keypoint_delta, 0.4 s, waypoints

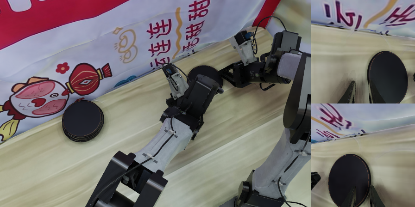R 206 786 445, -64 66 38, 74 42 52, 22. L 87 790 388, 2 67 74, 86 -39 34, 22. Camera 817, 0 92 40, 100 0 0

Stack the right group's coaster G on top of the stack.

R499499499494494496499499502 L505498499499497504500498504
